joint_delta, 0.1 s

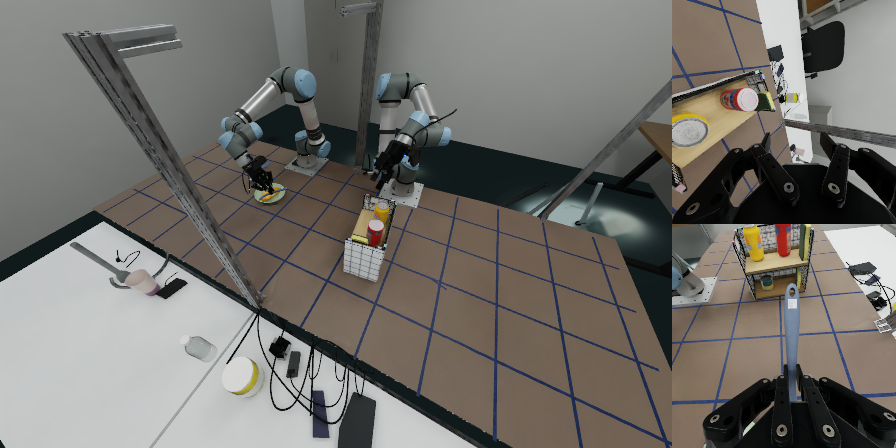R joints 80 -76 95 -101 -56 -100, 582 -188 230, -2 58 -81, 100 -4 -5, 15. L joints -64 -68 -123 -31 56 -63, 545 329 432, 80 -18 -57, 55 -18 82, 80. Camera 1221 500 955, -60 -30 -74, -45 89 1

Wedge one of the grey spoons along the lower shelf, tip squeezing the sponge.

R502494502502505488485 L500500500500500500499
